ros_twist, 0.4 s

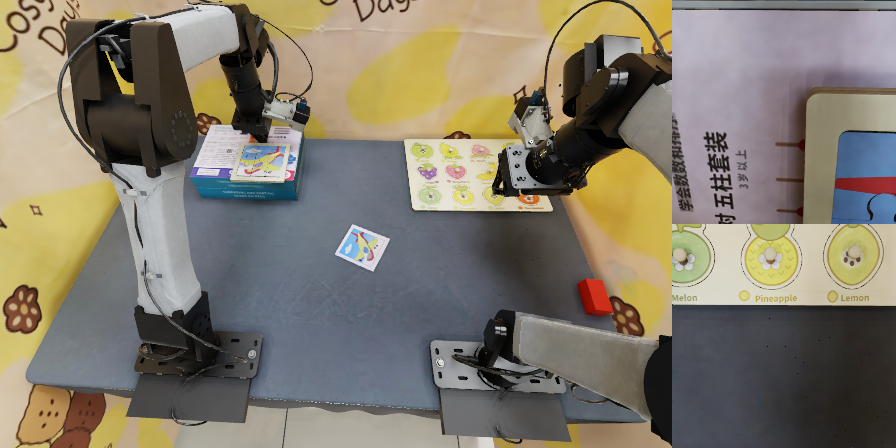R 252 -267 158, 33 2 -94, 6 -100 0, 46. L 436 198 87, 8 0 -100, -100 1 -8, 0. Camera -88 3 558, 54 4 -84, 5 -100 -1

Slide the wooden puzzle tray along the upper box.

right_twist: {linear: {x: 0.000, y: 0.000, z: 0.000}, angular: {x: 0.00, y: 0.00, z: 0.00}}
right_gripper: {position: 0.046}
left_twist: {linear: {x: -0.025, y: 0.001, z: 0.000}, angular: {x: 0.00, y: 0.00, z: 0.00}}
left_gripper: {position: 0.000}
